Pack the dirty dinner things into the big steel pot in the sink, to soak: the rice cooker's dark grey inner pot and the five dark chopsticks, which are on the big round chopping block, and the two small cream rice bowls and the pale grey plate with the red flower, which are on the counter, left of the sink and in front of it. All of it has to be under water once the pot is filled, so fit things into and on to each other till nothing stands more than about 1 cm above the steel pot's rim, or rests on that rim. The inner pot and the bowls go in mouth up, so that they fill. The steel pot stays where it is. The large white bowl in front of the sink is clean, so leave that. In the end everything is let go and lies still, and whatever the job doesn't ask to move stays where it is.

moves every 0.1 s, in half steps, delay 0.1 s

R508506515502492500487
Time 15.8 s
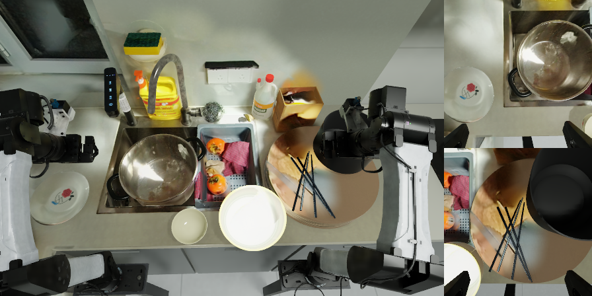C557 R580646345497591542600502502094 L403645340500590544600498504095

R516512528504484499487
R527522554506468499469
R533530571508456499476
R530540583510450501469
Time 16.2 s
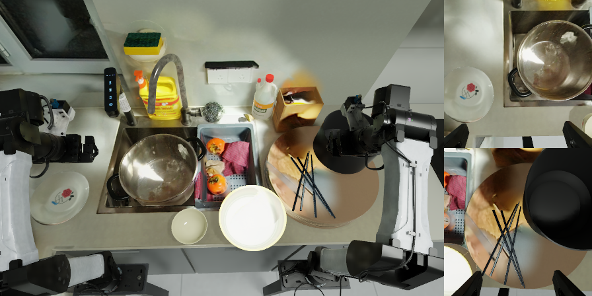C557 R584648350496590542600501508065 L403645340500590544600498504095

R521540585514448502481
R503532569516458502488
R491530553514470502500
R486518530512482504500
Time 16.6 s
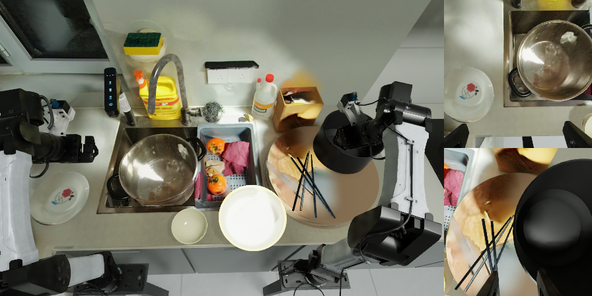C557 R590656361488590543596500527039 L403645340500590544600498504095

R488510517507488505500
R491504509503492504500
R487502504501494506500
R488504502501496506500
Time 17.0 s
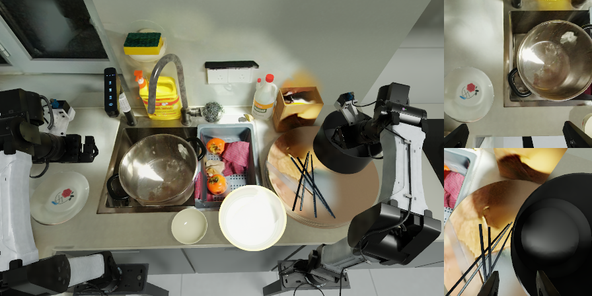C557 R590657363487588546595498531038 L403645340500590544600498504095

R490504503499496506500
R490504503499496506500
R490504501499496506500
R490504501499496506500
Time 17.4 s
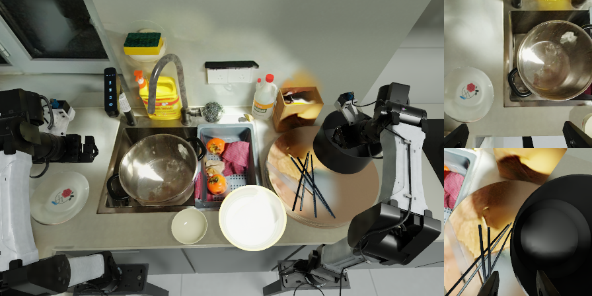C557 R590657363487588546595497532038 L403645340500590544600498504095

R490504501499496508500
R490504501499496508500
R488504500499496508500
R488506500499496506500
R488506500499496506500
R490506501499498506500
R490506501499498506500
R490506499499498506500
R490506499497498506500
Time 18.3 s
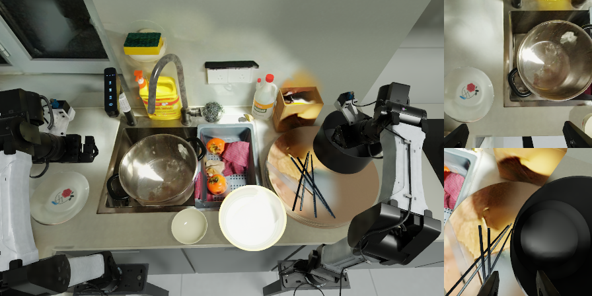C557 R590657364487588546595497532038 L403645340500590544600498504095

R490506497497498508500
R490506497497498508500
R490506497497498508500
R488506498497498508500
R488506498497496508500
R488506498497498506500
R490506497497498506500
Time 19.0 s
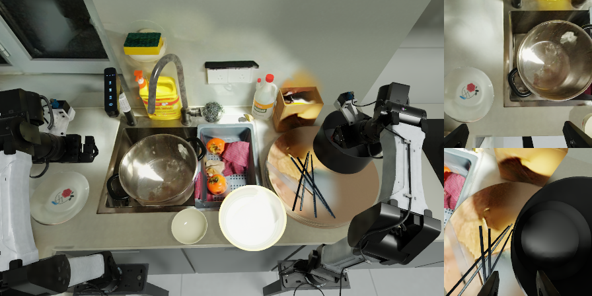C557 R590657364486587546595498532038 L403645340500590544600498504095

R490504497
R492504497
R488520502
R483534510
R480548517
R479550525
R484546530
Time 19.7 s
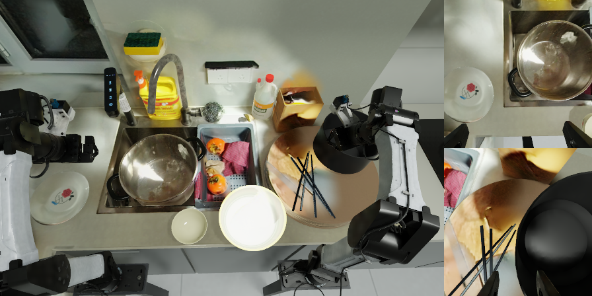C557 R588662365485588545594500534038 L403645340500590544600498504095

R488544531
R492540529
R494538529
R497526522
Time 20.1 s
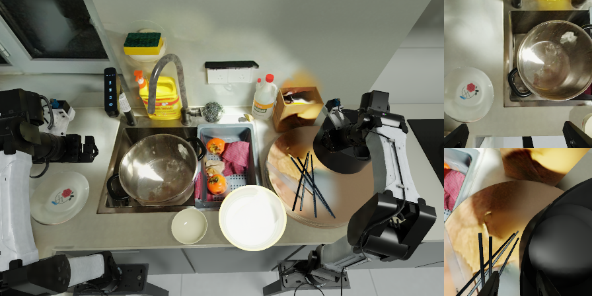C557 R586669368483588545594501534038 L403645340500590544600498504095

R498518514
R499508506500502500462
R500508502500502500462
R498508500498502500484
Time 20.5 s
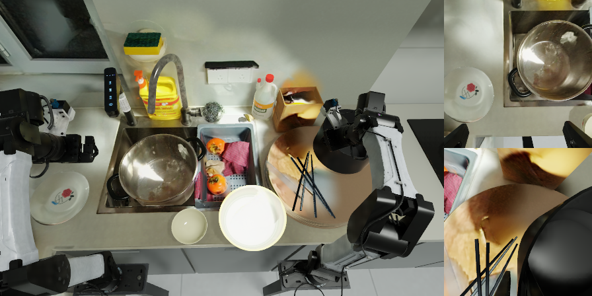C557 R585670370483587546594500534011 L403645340500590544600498504095

R500508498498502500495
R500508498498502500495
R500508498498502498495
R505494505503502496495
R511478511507502493495
R514456516511502489495
R517434520514502488495
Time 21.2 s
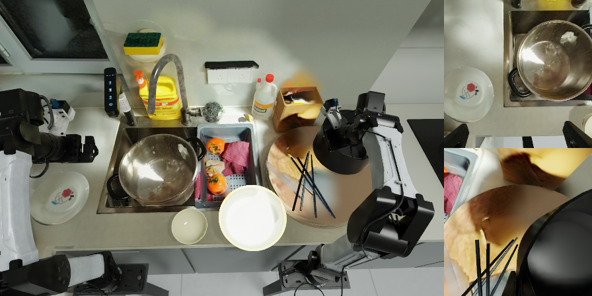C557 R585670370483587546594501534006 L403645340500590544600498504095

R516410520514502488495
R515388522518500488495
R515386522520500486495
R514398520520500488495
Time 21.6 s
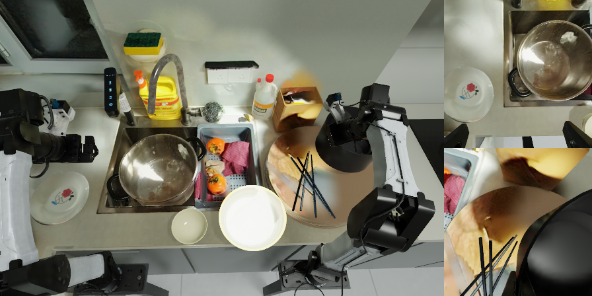C557 R586663371484588545595501533006 L403645340500590544600498504095

R510430513515500490495
R510452513513500490495
R510464513513500490495
R512462518515500490495
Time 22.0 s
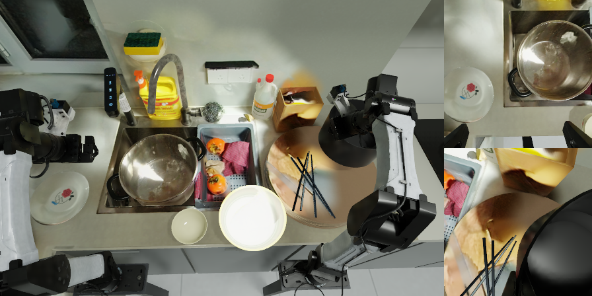C557 R586658371484588545595501533006 L403645340500590544600498504095

R513456522520498488495
R513454524520498488495
R513454524520500488495
R513454524520500488495
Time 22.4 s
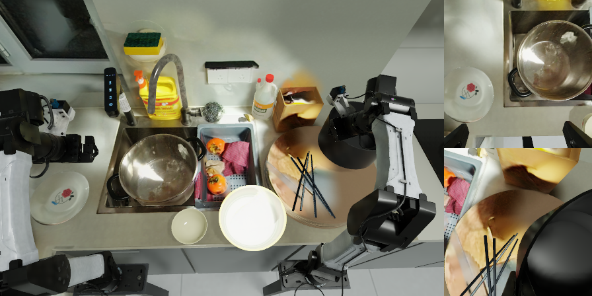C557 R586658370483589543595502533006 L403645340500590544600498504095

R513452524522500487495
R515452526522500487495
R513452526522498487495
R487452519522492489495
R462454511522486489495
R415458499519476490495
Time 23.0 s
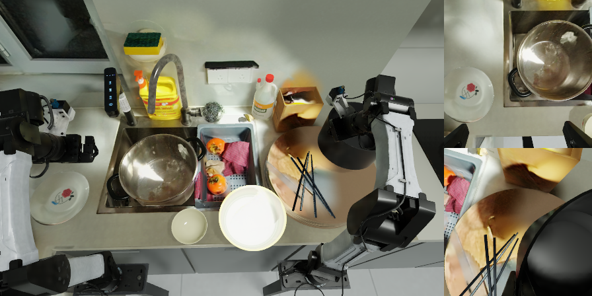C557 R585659370483589542594502534006 L403645340500590544600498504095

R381460484519468492495
R356456473519464494495
R351450468523464497495
R353450469523464497495
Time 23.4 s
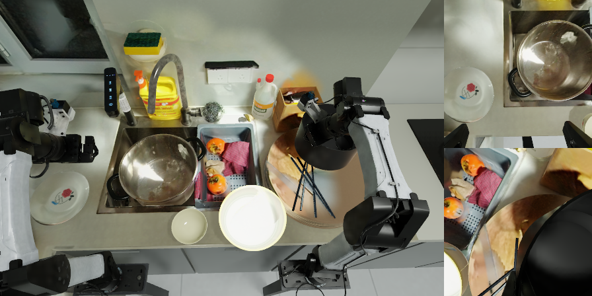C557 R563661366475590535586504551006 L403645340500590544600498504095

R353456469522466499495
R354462475520468501495
R354464477520468501495
R353468481522468503495
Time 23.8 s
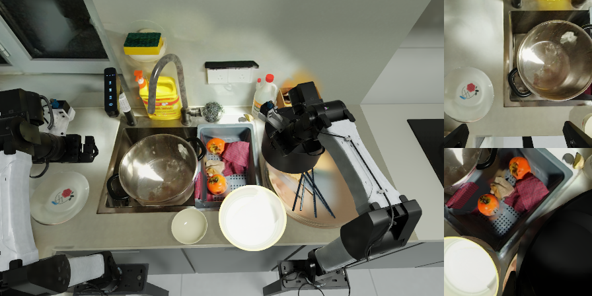C557 R537661357467591526571505570006 L403645340500590544600498504095

R350474488522468505495
R345480498523468509495
R338480503525468511495
R334480504528468514495
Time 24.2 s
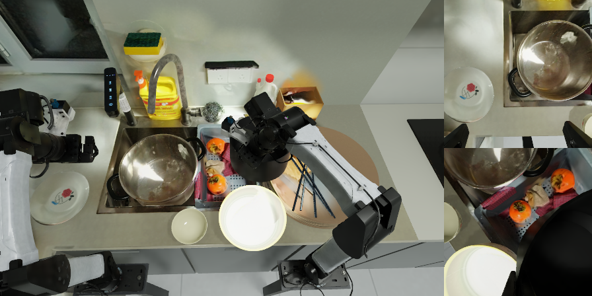C557 R513665347463592515553508584006 L403645340500590544600498504095

R330480506530466518495
R328482506530466520495
R326484507529464522495
R319480509531460524495
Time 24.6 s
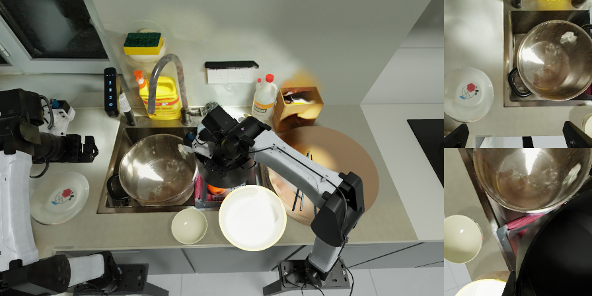C557 R488672341459591508534507594006 L403645340500590544600498504095

R315476508531456526495
R309466511533450528495
R307458511530446530495
R337480515527452528495
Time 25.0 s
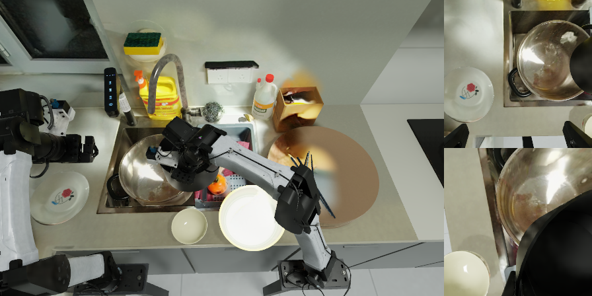C557 R461679340455589502513504599006 L403645340500590544600498504095

R375506512519460521495
R430534509511474509495
R458548513507484505495
R475550519508492503495
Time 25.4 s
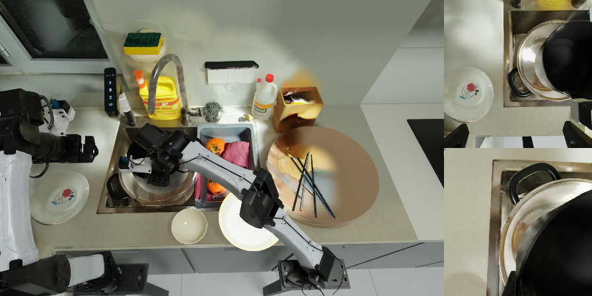C557 R443689339452587495494502600006 L403645340500590544600498504095

R473544525509494507495
R464546532511494511495
R459556533511496511495
R464556532510496513495
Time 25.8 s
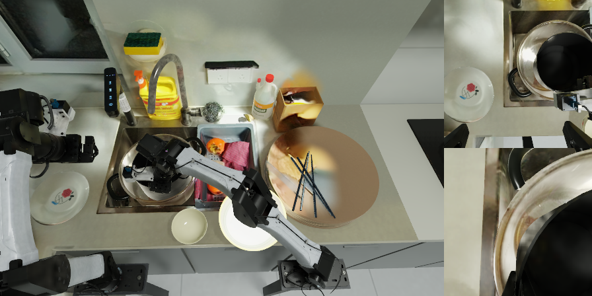C557 R443704339458590491493506600006 L403645340500590544600498504095

R468550528512496514495
R470534526514496518495
R468520528514498520495
R477528521510498515495
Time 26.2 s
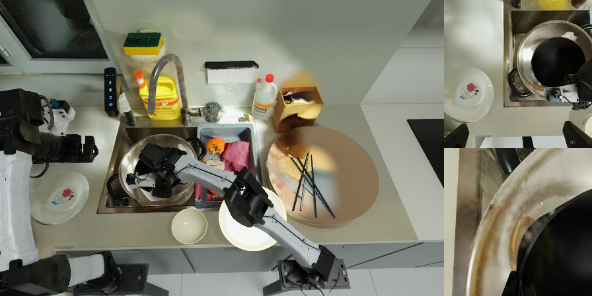C557 R441716340457590492492505600006 L403645340500590544600498504095

R488532515507500509495
R500500500500500500495
R500500500
hold
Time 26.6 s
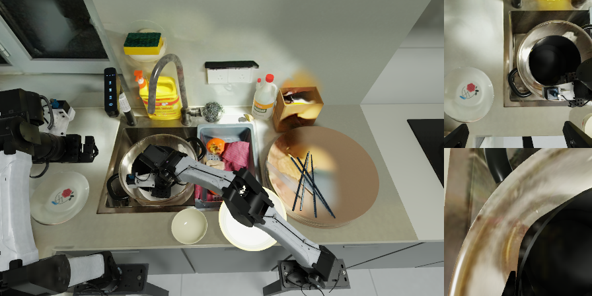C557 R439718342453588494491502600006 L403645340500590544600498504095

hold
hold
hold
hold
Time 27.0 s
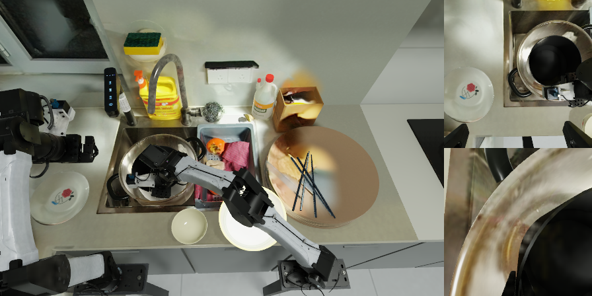C557 R439718341453588493492503600006 L403645340500590544600498504095

hold
hold
R502502502502500500514
R502502500502500500511
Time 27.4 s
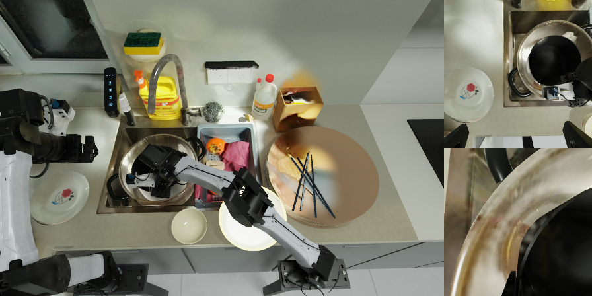C557 R439718342454588493492503600007 L403645340500590544600498504095

R502502500502500500508
hold
hold
hold
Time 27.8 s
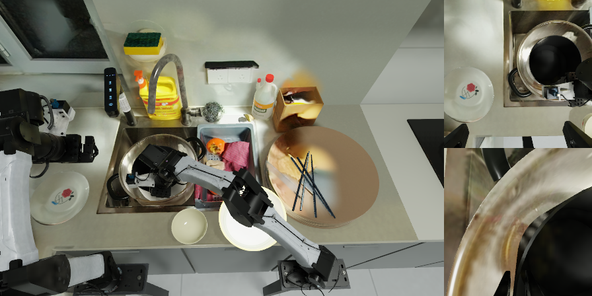C557 R439718342454589494492502600016 L403645340500590544600498504095

R500474498
R500446498
R500412498
R498382500
R543384494499510504500
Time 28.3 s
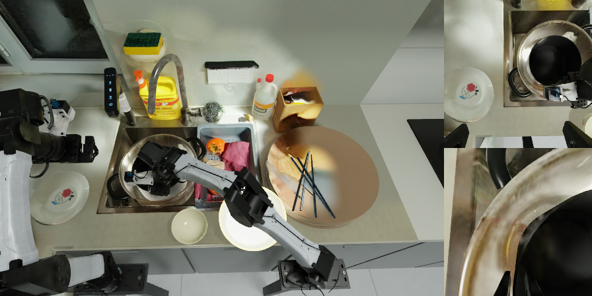C557 R438711342453588495492501600016 L403645340500590544600498504095

R591406482496520499500
R645438473494532499506
R644418493504540515506
R638408508515546526508 L486516484497494504495
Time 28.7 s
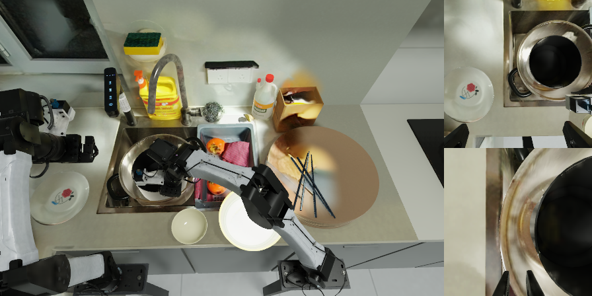C557 R456703336459591494499506600020 L403645340500590544600498504095

R631408515518550529505 L470530468493486505495
R630422511517550526505 L445556440488476513487
R634438507513550522500 L422566421487466519490
R643448505510550517500 L406578405485460524483
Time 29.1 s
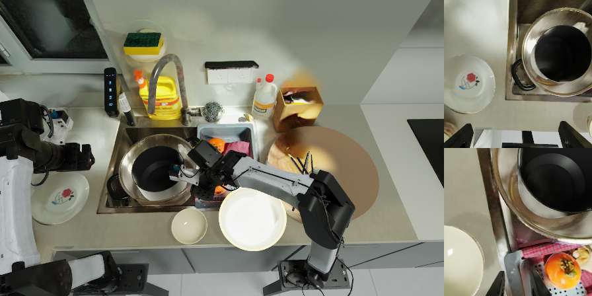C557 R482693334453588509522501598027 L399652334497592538599499511083

R649454501508550515500 L398582402484460528488
R654460496506548513500 L394584403482460530482
R656466492505548511500 L392584403480462532488
R661478487503546506500 L389584405480462532482
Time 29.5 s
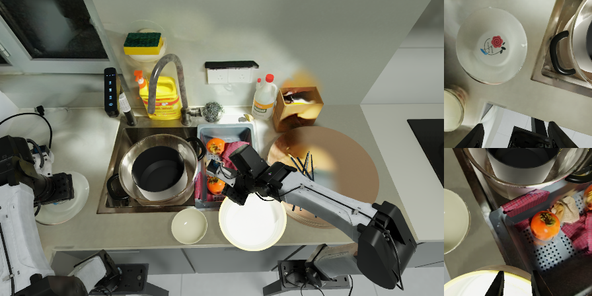C557 R507686333452584525545499589028 L384668316481595524593510535061

R666488479500546502500 L387584405479462534488
R669498474496544499500 L391580411481466534485
R670502468494542497500 L392576419481470534491
R664506461490538497500 L408560450488482529494
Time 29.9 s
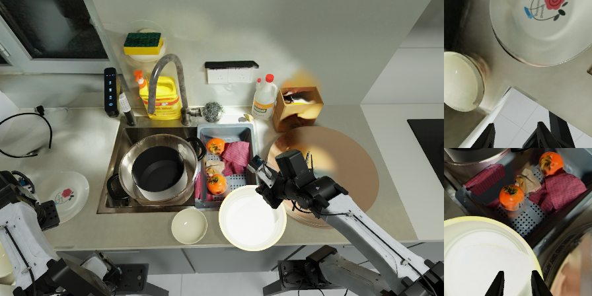C557 R535682333459581541568497573028 L370685299468595505581524553041

R659508454490532499500 L421550475493492523500
R652510451490528501500 L444524497498500518500
R646512449490524503500 L461508503500502514500
R626512450491516505500 L475494503500502512500
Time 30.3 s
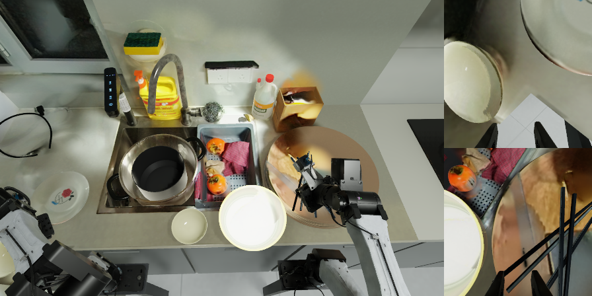C557 R566682330476583550588496548028 L361694294461592499575532557038

R610504458495510505500 L484494500499502508500
R564514476501498506500 L490498497497500506500
R527526491507490505500 L495498495
R494522499509484505500 L495498493
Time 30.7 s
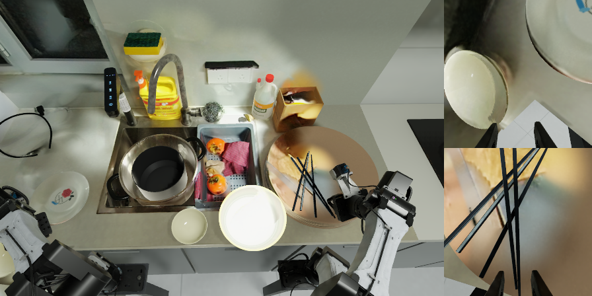C557 R587685324484586548595500533028 L359693295459591500575534557038

R486510502509488505500 L497500494
R489498505510492503500 L497500496
R487496504507494505500 L497500496
R488498502505496507500 L497500496
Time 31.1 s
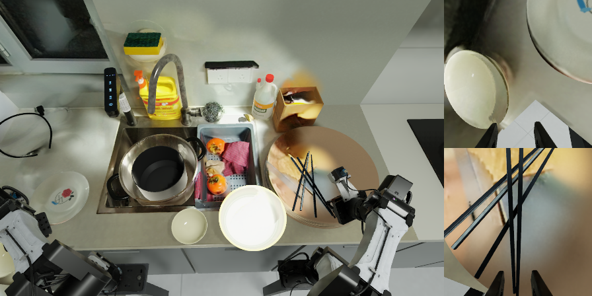C557 R587688323481585549592499538028 L359693295458591500575534557038

R488498502505498507500 L497500496
R488498502505498507500 L497500494
R488498502505500507500 L497500496
R488498502505500507500 L498498498
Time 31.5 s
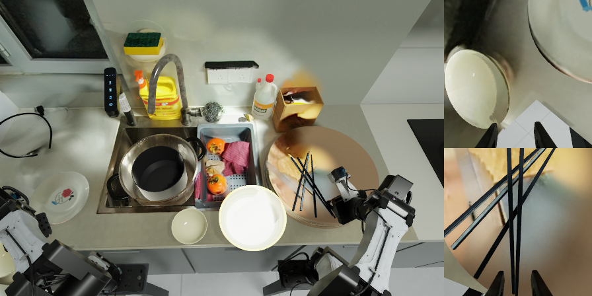C557 R587688323481585549592498539028 L359693294458591499574535557038

R488498502503500508500
R486498500503498508500
R486498500503498508500
R486498500503498508500
R486498500503500508500
R486498500503500508500
R488500500503500506500
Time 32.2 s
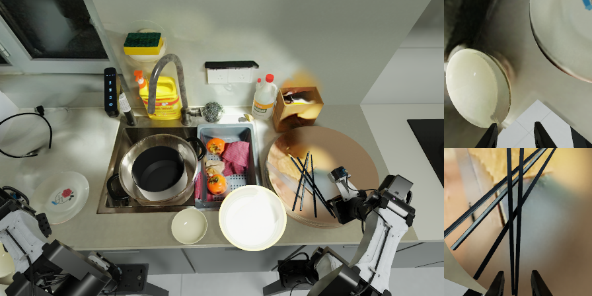C557 R587688324481585549592498539028 L359693294458591499574535557038

R488500498503500506500
R488500498503500506500
R490500499501500506500
R490500499
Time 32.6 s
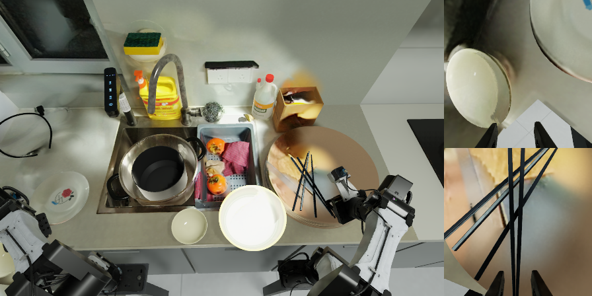C557 R587688324480585550592499539028 L359693294458591499574536557038

R490500499
R490500499
R490500499
R490500499
R492500499
R492500499
R494500497
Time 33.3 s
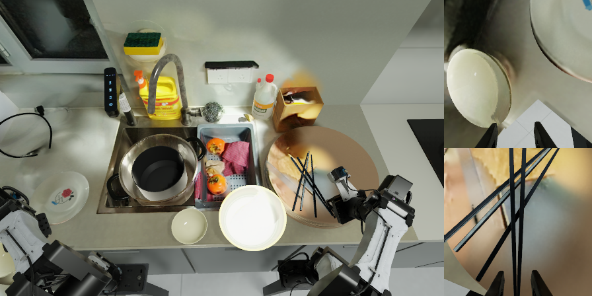C557 R586688324479584550592499539028 L359693294457590499574536557038

R496500497
hold
L482514496
L465528493
L461542493
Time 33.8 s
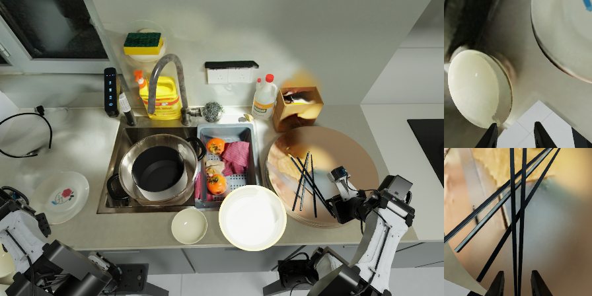C557 R586687324479584550592500539028 L357693294456590499573536557038

L468554500
L475552507502506498500
L473548509504506501500
L473544509504504501500
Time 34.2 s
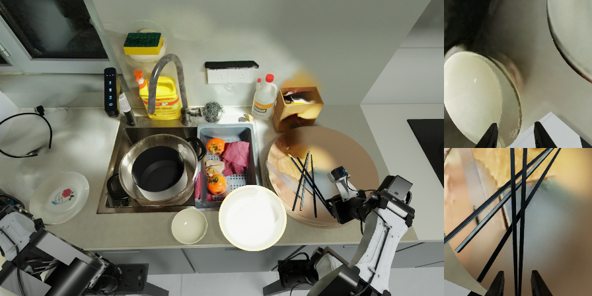C557 R586687324479584550592500539028 L353700292457590496573537557038

L475542509
L483530510
L491518509
L495510505504502499463
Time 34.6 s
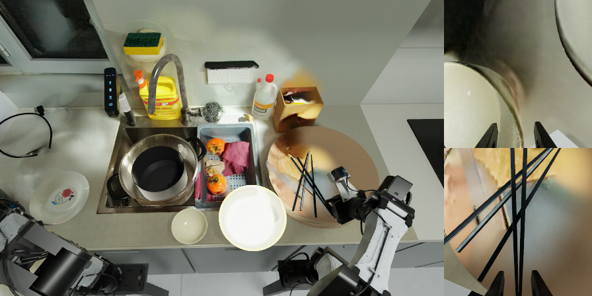C557 R586687324479584550592500539028 L350705292456590497574538556038

L499510504504502497463
L502512502503502496485
L502510502503500496495
L502510502503500496495
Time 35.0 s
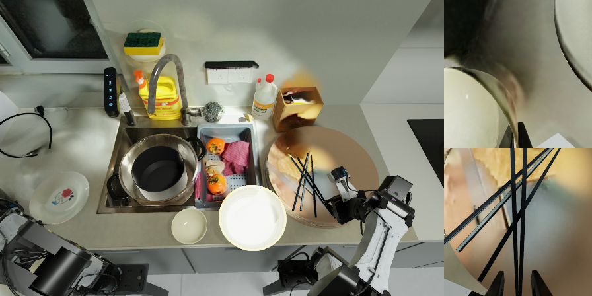C557 R586687324479584550592500539028 L349705292456590498574537556006

L502510502503500496495
L511494509
L520478517
L531456526
L536436533
L532420534
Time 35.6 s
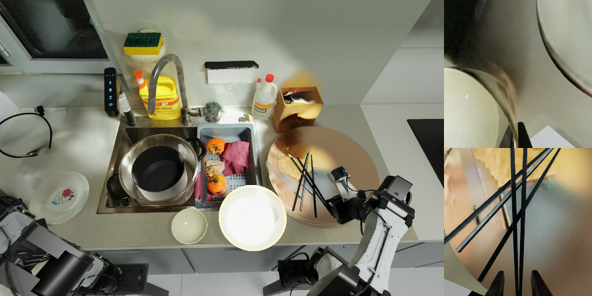C557 R586687324479584550592500539028 L353703295459591499576535554006

L531418528502492502495
L528434516500490502495
L525448507498490500495
L517468496496490499495
